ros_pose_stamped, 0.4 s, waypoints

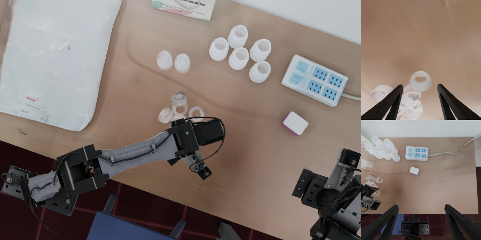R 280 -357 304, 48 1 -88, 0 -100 -1, 92. L 256 -22 35, -2 2 -100, -84 54 3, 69. Camera 208 -39 1412, 8 3 -100, 33 -94 0
right_pose: {position: {x: 0.2804, y: -0.3565, z: 0.3036}, orientation: {x: -0.969, y: 0.001, z: -0.248, w: 0.003}}
right_gripper: {position: 0.0920}
left_pose: {position: {x: 0.2564, y: -0.0218, z: 0.0350}, orientation: {x: 0.480, y: -0.877, z: -0.013, w: 0.004}}
left_gripper: {position: 0.0690}

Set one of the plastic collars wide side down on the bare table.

left_pose: {position: {x: 0.2553, y: -0.0232, z: 0.0216}, orientation: {x: 0.486, y: -0.874, z: -0.007, w: 0.005}}
left_gripper: {position: 0.0680}
